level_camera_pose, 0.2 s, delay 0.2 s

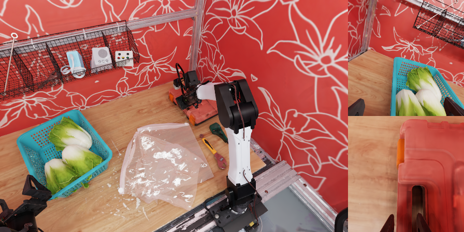R 47 688 703, -28 81 52, 83 -6 55, 28. L -431 528 191, -59 3 80, 74 -36 56, 94. Camera 742, 1 75 67, 100 -1 0
R512672426472581552583494555028 L392632298441503580574464556094

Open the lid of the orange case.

R512676425473583549584495554029
